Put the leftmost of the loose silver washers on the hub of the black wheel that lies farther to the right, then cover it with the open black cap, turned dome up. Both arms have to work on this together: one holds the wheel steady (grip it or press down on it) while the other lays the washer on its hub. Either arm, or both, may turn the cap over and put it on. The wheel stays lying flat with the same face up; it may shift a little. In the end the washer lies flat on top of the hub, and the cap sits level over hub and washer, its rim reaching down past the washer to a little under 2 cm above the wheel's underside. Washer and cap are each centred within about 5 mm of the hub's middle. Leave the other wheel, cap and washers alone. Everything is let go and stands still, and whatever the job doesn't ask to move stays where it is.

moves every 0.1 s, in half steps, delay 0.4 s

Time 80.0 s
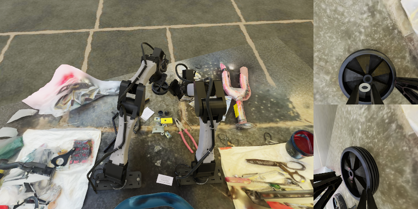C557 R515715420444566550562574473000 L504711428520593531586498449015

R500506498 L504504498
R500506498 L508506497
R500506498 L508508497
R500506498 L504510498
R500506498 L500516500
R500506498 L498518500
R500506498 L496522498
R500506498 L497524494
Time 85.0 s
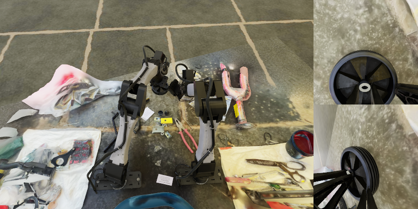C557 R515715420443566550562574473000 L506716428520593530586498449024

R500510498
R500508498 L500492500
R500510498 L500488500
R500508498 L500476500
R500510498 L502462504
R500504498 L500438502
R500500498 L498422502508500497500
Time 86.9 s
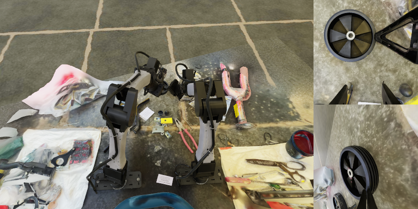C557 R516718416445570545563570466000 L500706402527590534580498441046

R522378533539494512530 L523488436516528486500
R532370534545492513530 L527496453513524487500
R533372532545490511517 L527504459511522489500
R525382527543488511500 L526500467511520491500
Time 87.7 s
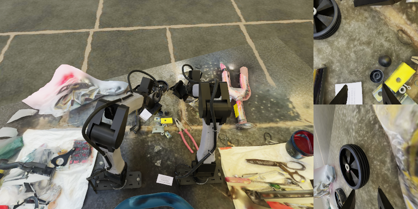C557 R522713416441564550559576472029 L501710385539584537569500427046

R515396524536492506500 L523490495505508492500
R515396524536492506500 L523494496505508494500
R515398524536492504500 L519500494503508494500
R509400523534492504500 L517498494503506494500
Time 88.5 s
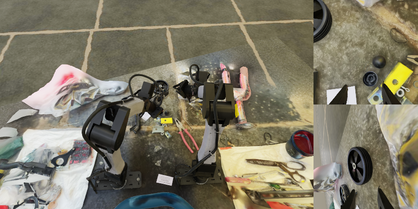C557 R527709416436556553555581480029 L503712384543581540566502425046

R503408525528496499500 L513496493500506496500
R504416523526496499500 L511496495500504496500
R502438520520496500500 L508496497
R502462516512498499500 L504496498
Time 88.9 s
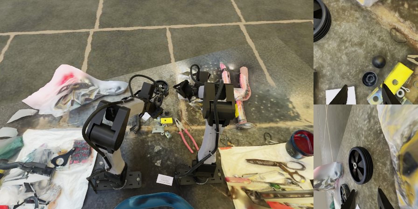C557 R527708416436555553555582482029 L504712383543581539566502425046

R503480512506500501500 L502496498
R501488506 L502496500
R502492504 L502496502
R502494504 L500496502
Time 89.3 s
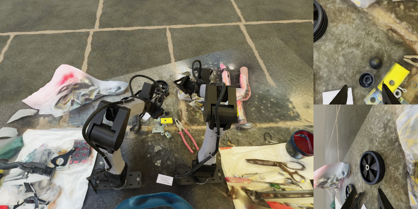C557 R527699418435549557555583491029 L505712383545581538565500424046

R502496502 L500496502
L500496502
hold
hold
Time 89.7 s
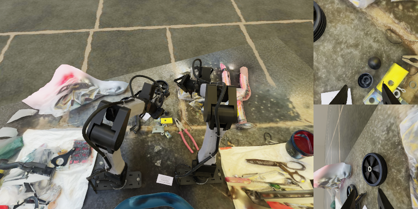C557 R527698419435549558555583492029 L505712383545581538564500423046

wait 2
L502504500500500500495
L506512501500500500495
L506520501
L502530496
L497534494494498503500
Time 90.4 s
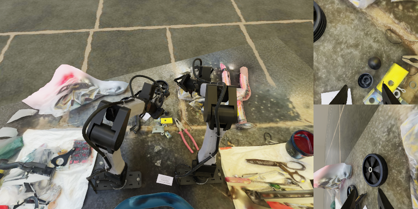C557 R527697419435548558555583493029 L505712383545581538564500423044

L495536493494498503500
L496536496494498503500
L496532496494498503500
L497532494494498503500
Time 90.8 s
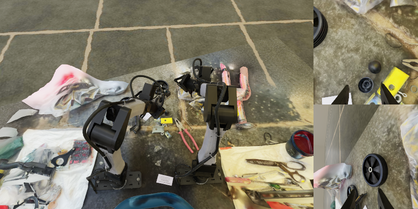C557 R527697419435548558555583492029 L506713384546579540564502423042

L497532494494498503500
L495532493494498503500
L495532493494498503500
L494526495494498503500
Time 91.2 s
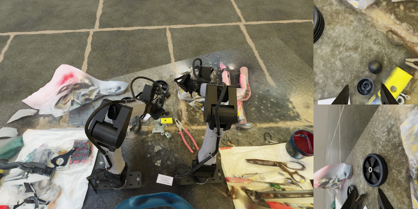C557 R527697419435548558555583492029 L506715384546579540564502423042

L494522495494498503500
L494520495
L496520496
L494520495
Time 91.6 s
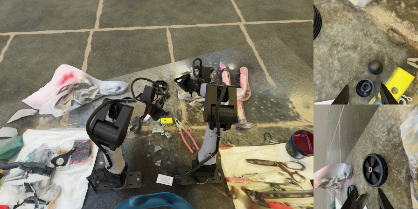C557 R527697419435548558555583492029 L506716383546579540564502423042

L496516498
L496510498
L498504500
hold
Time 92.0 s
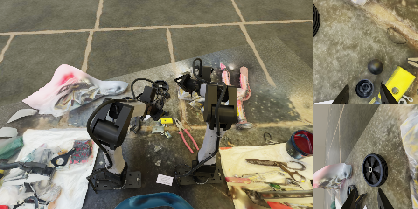C557 R527697419435548558555583492029 L506718383546580539564501423042

hold
L498502500500500500480
L498502500500500500480
L498500500500500500490
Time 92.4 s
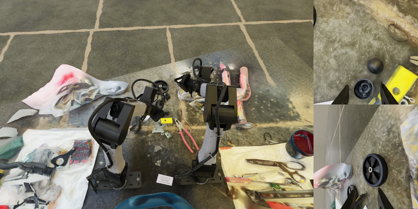C557 R527697419435548558555583492029 L506719383545581538564500423042

L498500500500500500494
L498500500500500500494
L498500500500500500494
R500498498502500500521 L498490500500500500504
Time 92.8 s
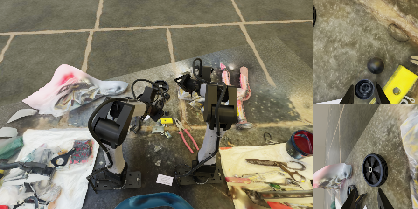C557 R527697419435548558555583492029 L506719383545581538564500423028

R502496496504498500521 L498480500
R505494491506498503509 L500466500491494495500
R508496487508496505500 L502448502483488490500
R506496481507494507500 L507436511478480483500
R502496478507494507500 L512424519477476475500
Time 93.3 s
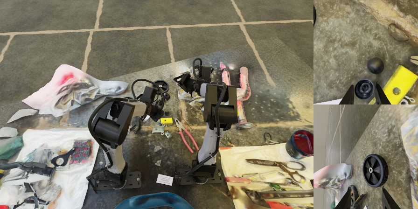C557 R527696419435547559555583494050 L506719383545581538564500423028

R501494476507492507500 L517414532479472471500
R501494476507492507500 L521414531475472469500
R502494478509492509500 L521420529473472469500
R502494478509492509500 L523426529471474471500
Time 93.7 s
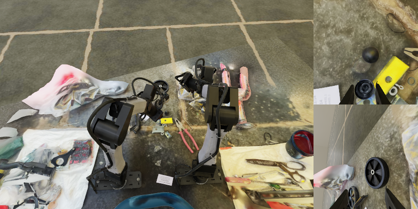C557 R530694419434542562553585499050 L504717379543587526570487430028

R501496476507492509500 L523436529469474470500
R501494474505492509500 L525440531467472470500
R501494476507492509500 L524440533467472470500
R503494476507492509500 L526440535467472470500
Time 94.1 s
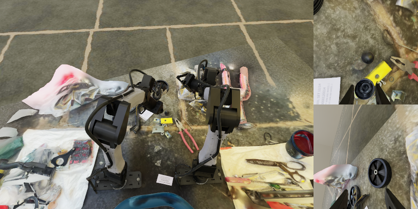C557 R532691417432534564551586508050 L505706381548586516578466447028

R503496476505492509500 L528442537467472470500
R503496476505492511500 L528444539467472472500
R501494476507492509500 L530446540465472472500
R501496476505490511500 L530448542465472472500
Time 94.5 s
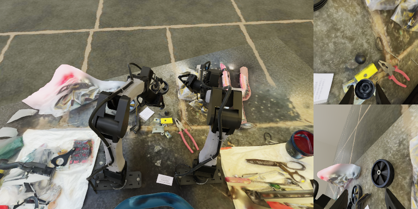C557 R533688415429527565548586516050 L507701384555583507580450468028

R501496476505490511500 L529452544465472470500
R501496476505492511500 L529454544465472470500
R501500476503492510500 L529456544465472472500
R501502476503492510500 L529456544465472472500
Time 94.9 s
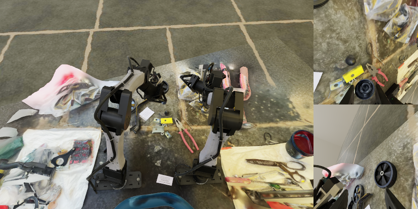C557 R535684413427520566545586524050 L510697388562578499578438491028

R502502478503492510500 L529456544463470472500
R503506476501492510500 L527458543463470472500
R500510478499492510500 L528458541461470471500
R500512478499492512500 L526458541461470471500
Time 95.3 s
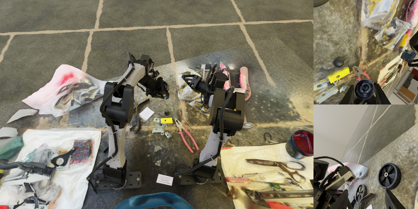C557 R537681411425512565542585533050 L514694394570571494571431514028

R500514480497492512500 L526458541459472471500
R500520482492492513500 L526458541459472471500
R493532487490494513500 L526458541459472471500
R489540495488494513500 L524458539457470471500
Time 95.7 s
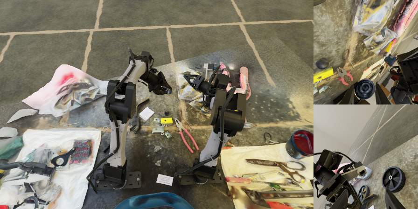C557 R538676409424504564540582542050 L517692399577564492562430535028

R478550502485496510500 L522456541459472471500
R469550507483496508500 L518456536461474473500
R469546509483498506500 L515462532466480478500
R471544509485498504500 L511464525470482481500
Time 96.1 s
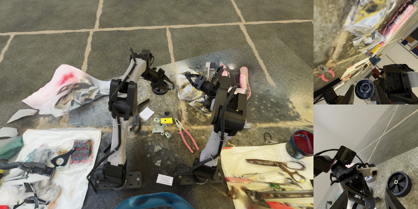C557 R538673407422497563536580548050 L522689405585553491547435560028

R479542510487500505500 L509468523476486481500
R483542510487502505500 L508470519476486483500
R483540510487502505500 L506474515476488483500
R485538510488502503500 L505480509477490485500
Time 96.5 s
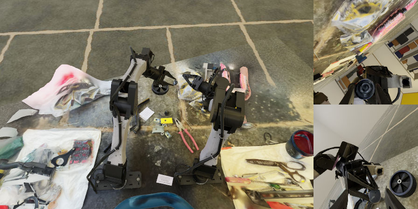C557 R535674407421497561534581548050 L524687409589546494536441572028

R485540510488502503500 L502484502481494490500
R485540510488502503500 L498482498487498490500
R487540511488502503500 L498480498495500491500
R491540509488502503500 L498480498497500492500
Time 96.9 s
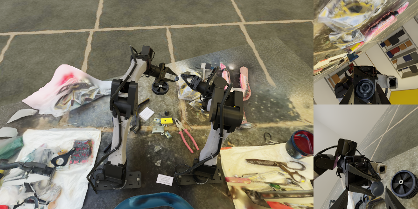C557 R533675408421497561533582547050 L526685412591540496527446580028

R493540507488502503500 L498482498499502492500
R493538507490502503500 L498484500499502494500
R493538507490500503500 L498486500
R493538507490500503500 L500488504
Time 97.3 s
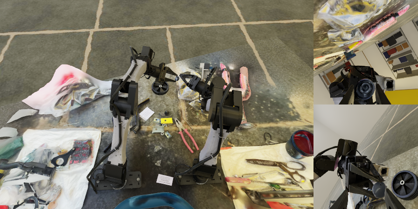C557 R532675408421497561533582547050 L526685412592539496525449582028

R495528506492500501500 L500490504
R498514504 L500492504
R498506502 L500498502
R500504502
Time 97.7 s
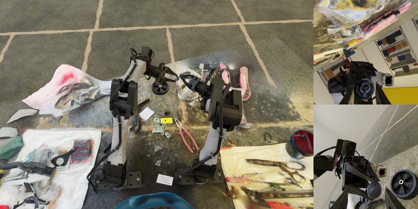C557 R531678409421498561533583545050 L526684411593537495525451583028

hold
hold
hold
hold
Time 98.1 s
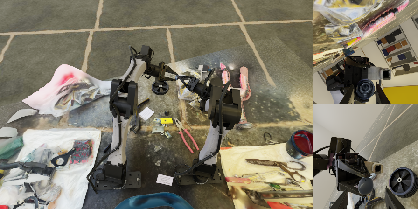C557 R531680409421499561532584543050 L526683412593536495524449582028

hold
R496500498
R490502497
R484504498
R480506500
R482508502
R488506501
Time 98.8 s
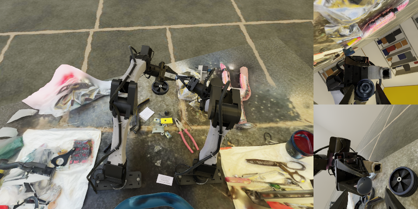C557 R531680409421499561532585543050 L526683412593536495525449582028

R490504503
R488502503
R488502503
R492502503
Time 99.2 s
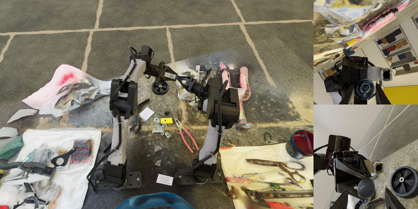C557 R527681410420500561532585542050 L526683412593536495525449582028

R496500502
hold
R498496500
R500496500
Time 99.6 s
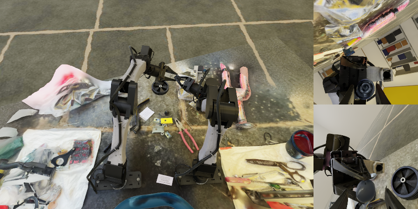C557 R526682410421500561532585542050 L526683412593536495525449582028

R500496500
hold
hold
hold
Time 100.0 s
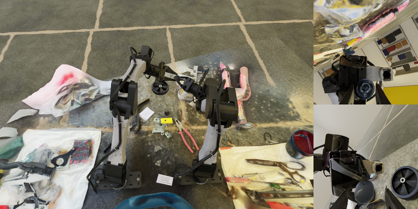C557 R526682410421500561532585542050 L526683412593536495525449582028

hold
R498500500500500500471
R498500500498500500471
R500500500498500500486
